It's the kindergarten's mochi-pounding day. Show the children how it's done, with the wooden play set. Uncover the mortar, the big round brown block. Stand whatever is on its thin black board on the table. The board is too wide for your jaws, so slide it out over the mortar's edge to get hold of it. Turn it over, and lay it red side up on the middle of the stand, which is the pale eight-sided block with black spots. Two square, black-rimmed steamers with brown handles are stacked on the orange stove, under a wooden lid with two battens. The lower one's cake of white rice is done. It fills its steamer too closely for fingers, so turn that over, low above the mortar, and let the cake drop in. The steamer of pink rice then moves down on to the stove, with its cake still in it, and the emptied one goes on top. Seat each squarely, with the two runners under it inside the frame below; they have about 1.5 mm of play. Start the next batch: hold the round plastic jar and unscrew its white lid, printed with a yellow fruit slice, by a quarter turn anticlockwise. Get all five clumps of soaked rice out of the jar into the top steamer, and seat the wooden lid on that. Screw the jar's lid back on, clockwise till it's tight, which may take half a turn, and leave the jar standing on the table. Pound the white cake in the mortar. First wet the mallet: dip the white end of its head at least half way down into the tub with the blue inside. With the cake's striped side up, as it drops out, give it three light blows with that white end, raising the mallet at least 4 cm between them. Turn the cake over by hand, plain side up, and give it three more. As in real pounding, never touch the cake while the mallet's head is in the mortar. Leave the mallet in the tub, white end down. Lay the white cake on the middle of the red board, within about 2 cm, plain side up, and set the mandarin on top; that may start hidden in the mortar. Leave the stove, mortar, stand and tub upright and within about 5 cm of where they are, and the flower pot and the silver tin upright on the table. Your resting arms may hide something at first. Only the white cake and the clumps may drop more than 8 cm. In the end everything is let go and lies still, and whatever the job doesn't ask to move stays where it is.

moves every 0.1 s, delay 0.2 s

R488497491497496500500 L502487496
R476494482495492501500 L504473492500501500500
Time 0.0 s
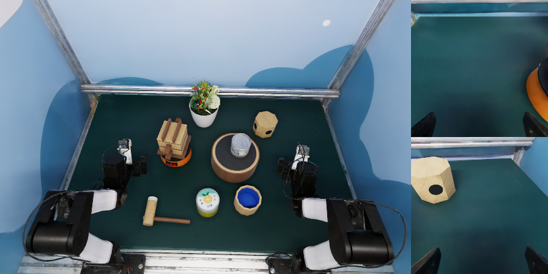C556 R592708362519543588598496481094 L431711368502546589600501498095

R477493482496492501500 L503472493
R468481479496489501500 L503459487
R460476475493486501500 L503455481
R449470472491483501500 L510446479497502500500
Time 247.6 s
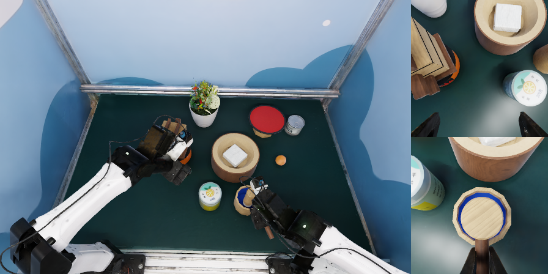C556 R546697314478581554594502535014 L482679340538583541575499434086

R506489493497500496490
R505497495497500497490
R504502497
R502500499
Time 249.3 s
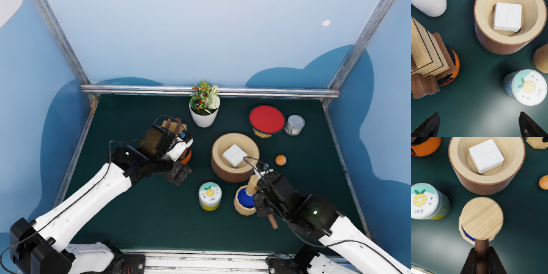C556 R546682320481582554595501531014 L482679340538583541575499434086

R486482539503498502490
R486484539502498502490
R486486540502498501490
R487487539
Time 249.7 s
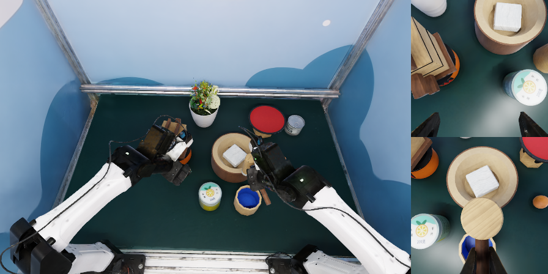C556 R542676335483582554596501528014 L482679340538583541575499434086

R488490536502499501490
R489493532
R491495529501499501490
R492497525
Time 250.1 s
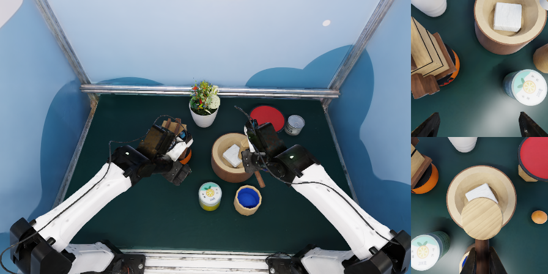C556 R539672347483582554596502527014 L482679340538583541575499434086

R493497519
R494498515501499501490
R495499513
R495500513
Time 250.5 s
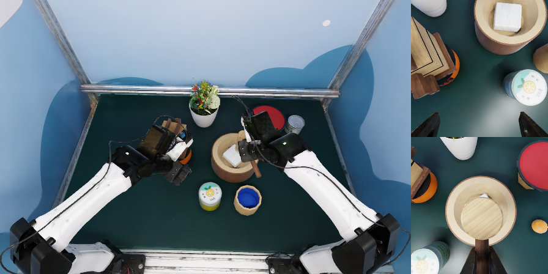C556 R538672354484583554596502526014 L482679340538583541575499434086

R496501512
R495501513
R495500513
R495499512502499501490
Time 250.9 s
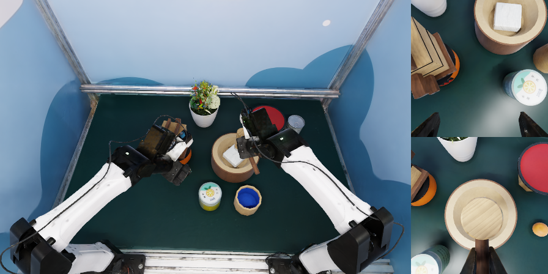C556 R537673357484583553597502526014 L482679340538583541575499434086

R496498509
R497497506
R498497505
R498498504
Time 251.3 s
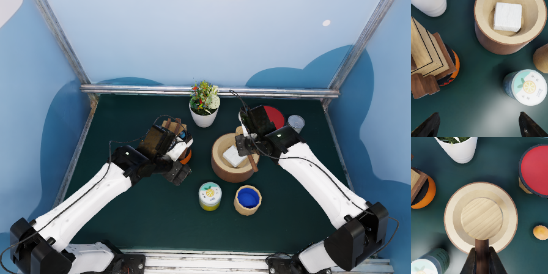C556 R536673359484583553597502526014 L482679340538583541575499434086

R498498504
R498498504
R498499503
hold
hold
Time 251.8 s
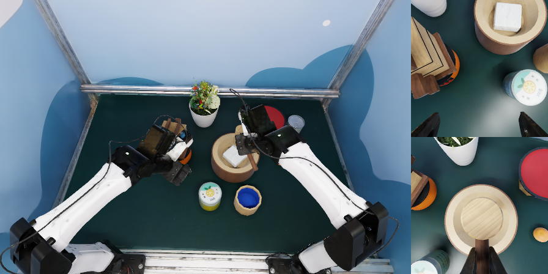C556 R536673360484582554596502526014 L482679340538583541575499434086

hold
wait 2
R501515498499501499490
R502530497497501498490
R504545495496501497490
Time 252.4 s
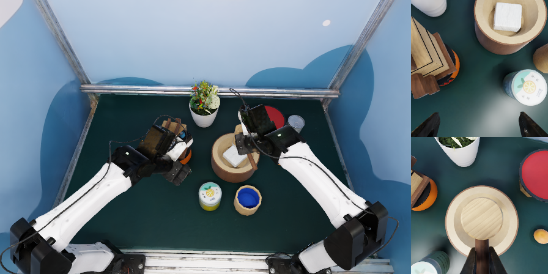C556 R536673361483582555596502527014 L482679340538583541575499434086

R505541493495501497490
R503540495497501498490
R501537499
R502540498
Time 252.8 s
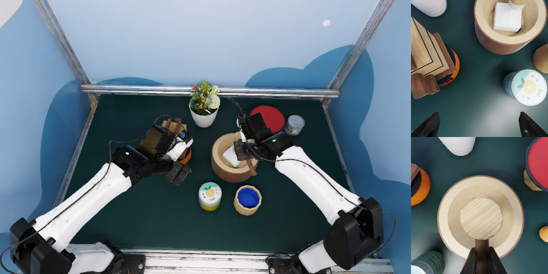C556 R536683360485584552596501527014 L482679340538583541575499434086

R502539498
R501531499
R502529498
R504530494497501498490
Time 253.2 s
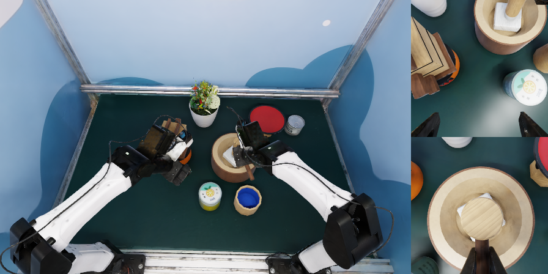C556 R536691360484583553596502527014 L482679340538583541575499434086

R506530490495501497490
R507505489494501497490
R507480487494501497490
R507459487493501496490
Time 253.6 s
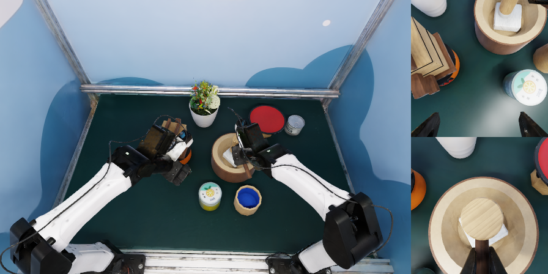C556 R535692363482580558596503527014 L482679340538583541575499434086

R506442490494501497490
R506453490495501497490
R509477485493501496490
R511520482490501495490
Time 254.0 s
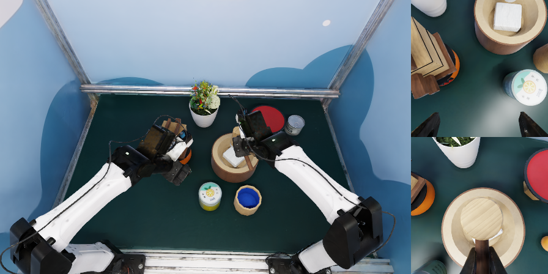C556 R534676364481579558596503527014 L482679340538583541575499434086

R511545482491501495490
R508551486493501496490
R506551490495501498490
R502541497
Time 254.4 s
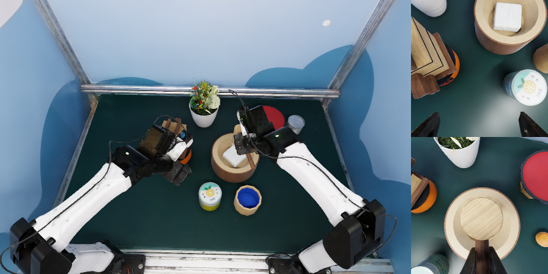C556 R536678361484583554596502527014 L482679340538583541575499434086

R500527501
R500526500
R500524501
R501527499
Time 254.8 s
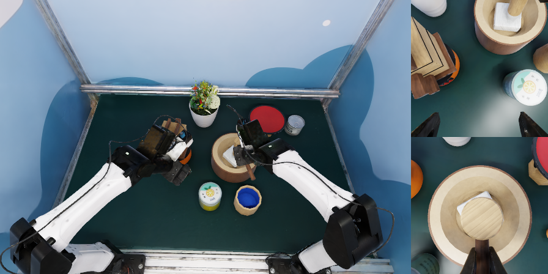C556 R537690359485585551596501527014 L482679340538583541575499434086

R502529496
R504529493496501498490
R506530490494501497490
R507505488493501496490
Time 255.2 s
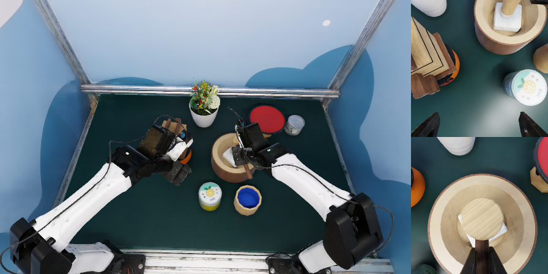C556 R535692362482581557596503527014 L482679340538583541575499434086

R507480488494501497490
R507459487493501496490
R505442490494501497490
R506454489495501497490
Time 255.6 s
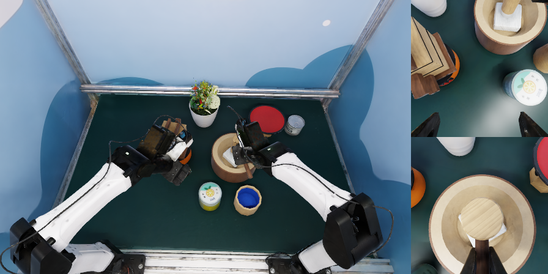C556 R535689362483581556596502526014 L482679340538583541575499434086

R508477486493501496490
R511521482490501495490
R510544483491501495490
R508551486493501496490
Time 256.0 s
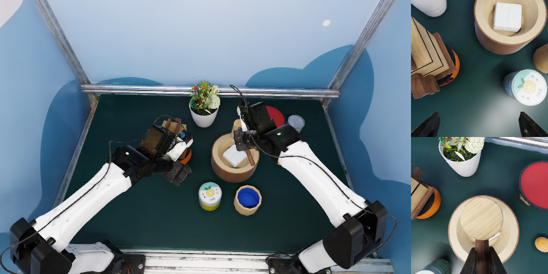C556 R535670363482579558596503527014 L482679340538583541575499434086

R506551490495501498490
R502542497
R500528500
R500526500
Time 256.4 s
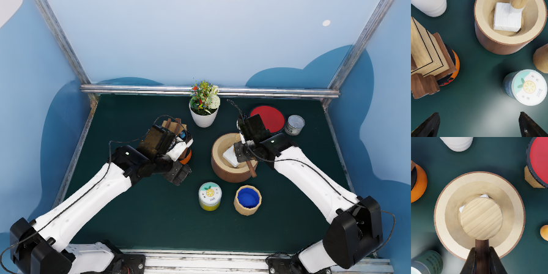C556 R537686359486585550596501526014 L482679340538583541575499434086

R500525500
R501527499
R502529497
R503527494497501498490
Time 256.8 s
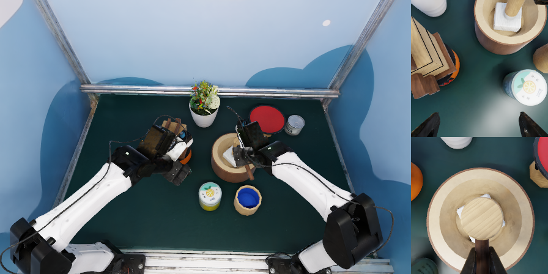C556 R536691360484583554596502526014 L482679340538583541575499434086

R504527492495501497490
R505501491494501497490
R505476491494501497490
R505456491495500497490
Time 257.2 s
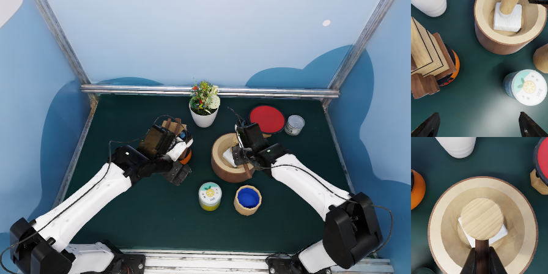C556 R535692363482580557596503526014 L482679340538583541575499434086

R503440493497501499490
R505462490496501498490
R508488485494501497490
R510511483492501496490
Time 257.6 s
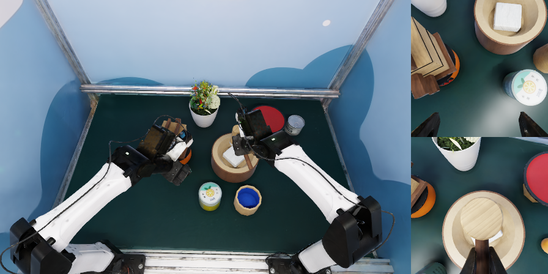C556 R534676365481579559596503527014 L482679340538583541575499434086

R509514484492501496490
R507510488494501497490
R505509490496501498490
R504507492497501498490
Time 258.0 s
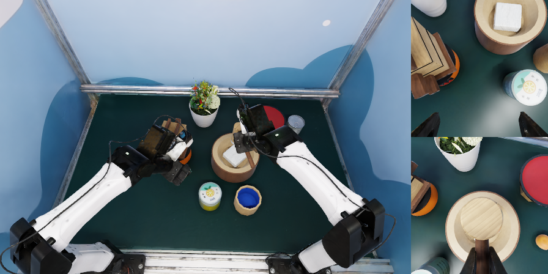C556 R535673363483581556596502527014 L482679340538583541575499434086

R503505495
R503501496
R502499499
R501498499
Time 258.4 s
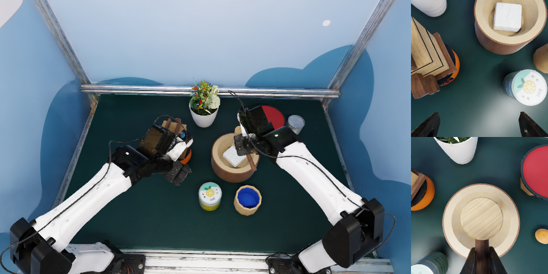C556 R536676361484583553597502526014 L482679340538583541575499434086

R501497500
R501497500
R501496501
R501497501
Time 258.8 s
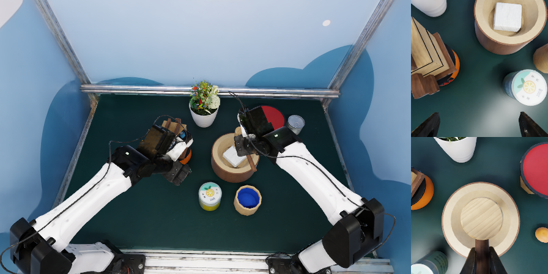C556 R536676361485584553597502526014 L482679340538583541575499434086

R500498501
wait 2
R503503487499498500490
R507508473498497499490
R507510470498497499490
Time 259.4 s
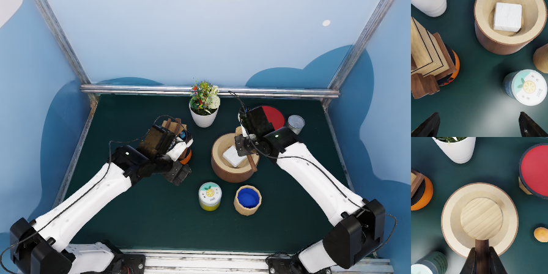C556 R537676360485583553597501525014 L482679340538583541575499434086

R507506467498496500490
R509504466499496500490
R513505460499496500490
R509504469498496500490
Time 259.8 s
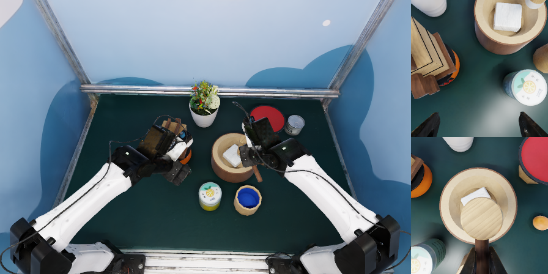C556 R540677351485584552596501527014 L482679340538583541575499434086

R509504469498496500490
R509507467497496499490
R512511458496495499490
R509508467496496499490
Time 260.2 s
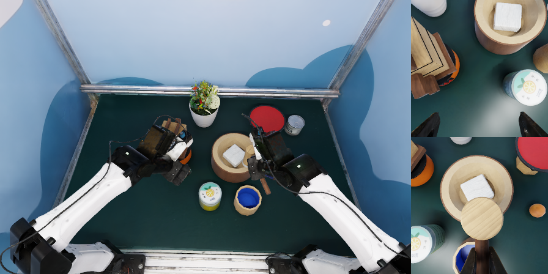C556 R545676340483583554596501528014 L482679340538583541575499434086

R508510468496496499490
R506515466496495499490
R506519464495495498490
R501522466496494499490
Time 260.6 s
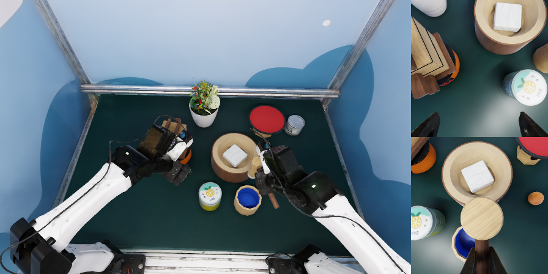C556 R548677329481582553595501531014 L482679340538583541575499434086

R495526471498493500490
R491538478497493499490
R489542485498495500490
R489539497
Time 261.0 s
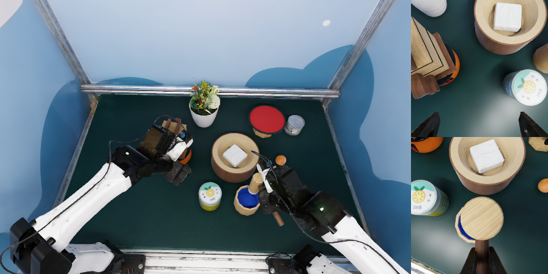C556 R549683317477583550592502539014 L482679340538583541575499434086

R490534503
R492521508502500502490
R492515509503500502490
R493513509503500502490
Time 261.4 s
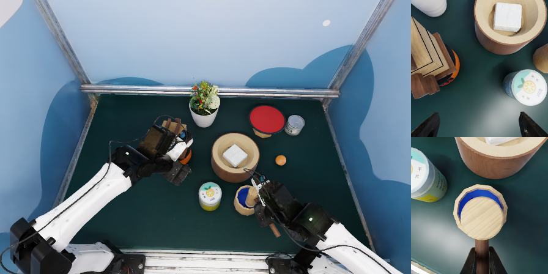C556 R548697313477586546591502542014 L482679340538583541575499434086

R495516507
R497515505
R497512505
R496510505
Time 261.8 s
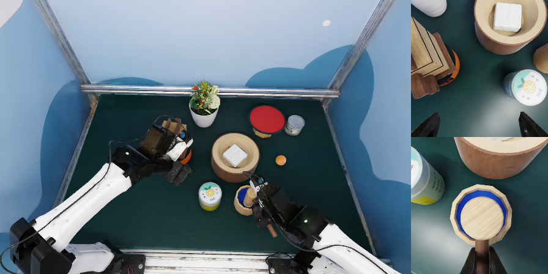C556 R547702314476584548591502541014 L482679340538583541575499434086

R496511505
R496512504
R497513504
R497510503
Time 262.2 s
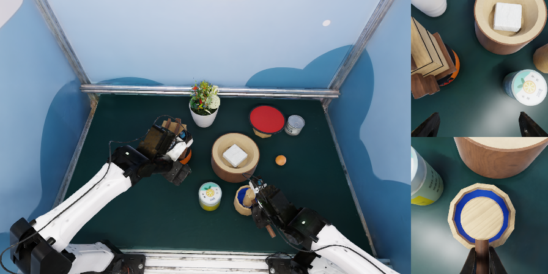C556 R547704315475584549591503541014 L482679340538583541575499434086

R497507503
R497504503
R498505502
R498505502
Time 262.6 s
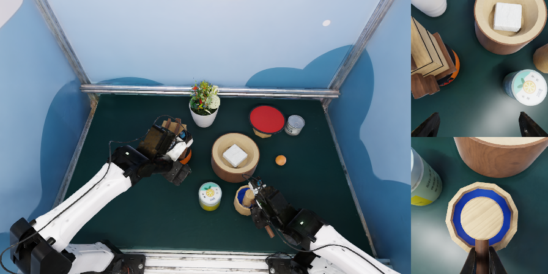C556 R547706315475583549591503541014 L482679340538583541575499434086

R499505502
R499504501
R499503500
hold
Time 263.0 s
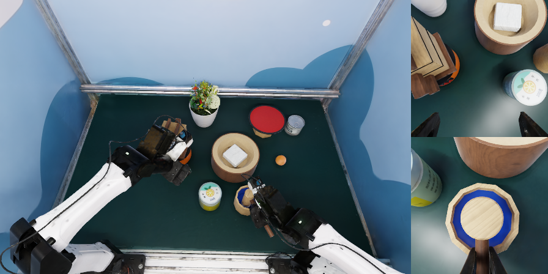C556 R546707315475584549591503541014 L482679340538583541575499434086

hold
hold
hold
R501501500500501500538
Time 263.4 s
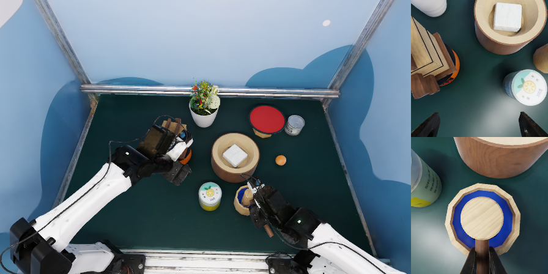C556 R546707316475584549591503541014 L482679340538583541575499434086

R501501500500501500538
R501501499499501500527
R502502498
R502503497
